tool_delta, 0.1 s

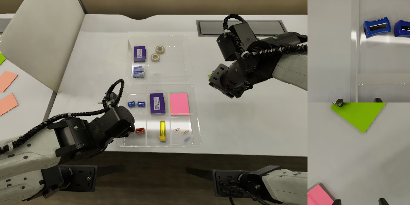R 233 429 248, 11 96 27, 80 7 -59, 37. L -129 500 143, 10 86 50, 99 -13 2, 30. Camera 544, -1 91 40, 100 1 0

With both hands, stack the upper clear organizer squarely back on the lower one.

R471493476516510476501 L500500500500500500501
